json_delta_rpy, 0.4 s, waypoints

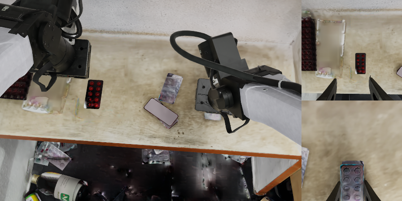R 337 -106 17, 39 2 -92, -2 -100 -3, 34. L 337 192 121, 36 1 -93, 1 -100 -1, 50. Camera 1 3 700, 43 4 -90, 8 -100 -1

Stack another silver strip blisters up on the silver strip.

{"right": {"position": {"x": 5.2, "y": -1.0, "z": 4.9}, "rotation": {"roll": -1.1, "pitch": -1.6, "yaw": -0.6}, "grip": 0.00}, "left": {"position": {"x": 0.2, "y": 0.0, "z": 0.1}, "rotation": {"roll": -0.1, "pitch": 0.0, "yaw": 0.1}}}
